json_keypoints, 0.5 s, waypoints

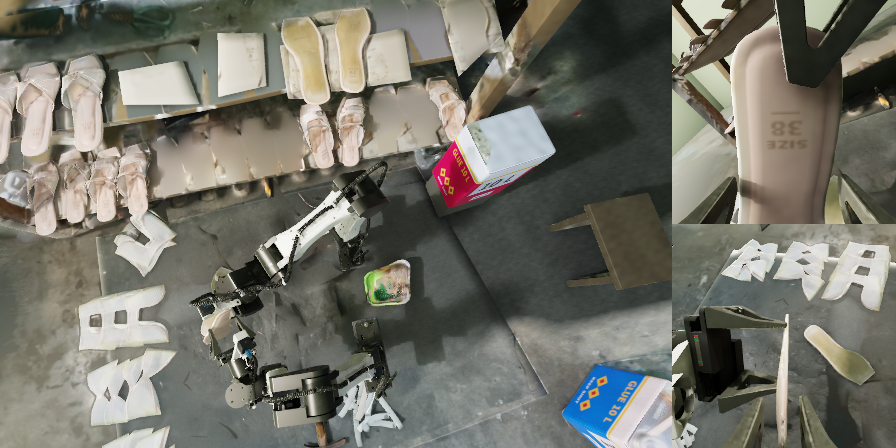R 352 -17 389, 63 37 -68, 38 -91 -15, 26. L 393 19 327, 29 -96 -1, -81 -23 -54, 72. Camera 80 26 1294, -5 -23 -97, -98 19 0
{"right": {"points": [275.5, -61.6, 470.5, 342.9, 4.2, 392.7, 360.2, -37.7, 385.8]}, "left": {"points": [358.9, 133.6, 328.0, 355.7, 7.8, 301.7, 430.5, 29.5, 351.6]}}

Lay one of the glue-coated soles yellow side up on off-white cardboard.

{"right": {"points": [282.5, -60.2, 465.0, 355.1, -3.2, 387.1, 365.5, -29.6, 382.8]}, "left": {"points": [358.8, 133.6, 328.1, 372.4, 12.6, 313.0, 413.9, 24.7, 340.6]}}
